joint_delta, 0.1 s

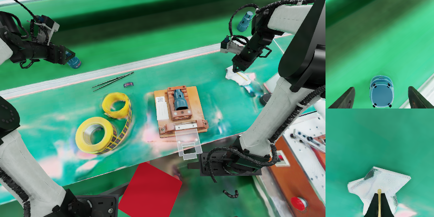R joints -14 121 88 -57 -2 -58, 347 -442 26, 2 3 -100, 47 -88 -2, 4. L joints 23 138 116 -34 30 37, 593 247 81, 54 -43 -72, -62 -78 0, 75. Camera 51 -18 559, 36 -11 -93, -28 -96 1

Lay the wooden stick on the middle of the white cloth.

R500500501507501501496 L495530497516481493501
